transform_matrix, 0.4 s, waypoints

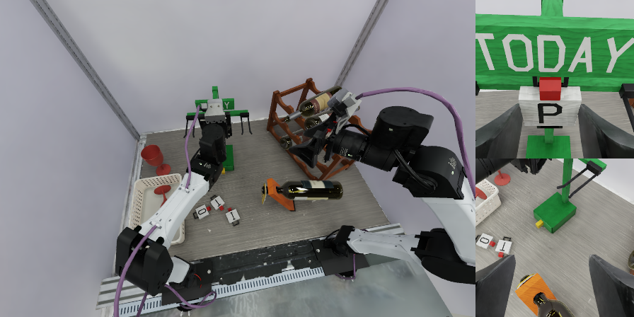R 244 -107 442, 74 62 -27, 64 -77 0, 69. L 459 106 345, 100 -9 1, -9 -100 1, 49. Camera -27 107 824, 53 -8 -84, -17 -99 -1
right matrix: 0.206 0.643 0.738 0.244 0.168 -0.766 0.620 -0.107 0.964 -0.004 -0.266 0.442; gripper: 0.069
left matrix: -0.012 -0.089 0.996 0.459 0.011 -0.996 -0.089 0.106 1.000 0.010 0.013 0.345; gripper: 0.049

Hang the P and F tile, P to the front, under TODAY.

right matrix: 0.207 0.643 0.738 0.244 0.169 -0.766 0.620 -0.107 0.964 -0.004 -0.267 0.442; gripper: 0.070
left matrix: -0.010 -0.089 0.996 0.462 0.007 -0.996 -0.089 0.106 1.000 0.006 0.011 0.344; gripper: 0.042
